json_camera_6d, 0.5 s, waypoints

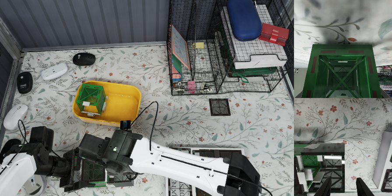R -53 198 742, 3 32 95, 100 -6 -1, 38. L -177 236 791, 72 31 62, -5 -87 50, 77. Camera 864, -1 -49 -87
{"right": {"position": [-0.053, 0.198, 0.742], "rotation": [-0.057, -0.946, 0.319, 0.998, -0.063, -0.009], "gripper": 0.038}, "left": {"position": [-0.177, 0.236, 0.791], "rotation": [-0.691, 0.388, 0.609, -0.049, -0.867, 0.496], "gripper": 0.077}}

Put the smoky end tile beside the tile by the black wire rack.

{"right": {"position": [-0.052, 0.208, 0.746], "rotation": [-0.067, -0.941, 0.332, 0.996, -0.082, -0.031], "gripper": 0.038}, "left": {"position": [-0.182, 0.241, 0.797], "rotation": [-0.725, 0.376, 0.576, -0.049, -0.864, 0.501], "gripper": 0.035}}
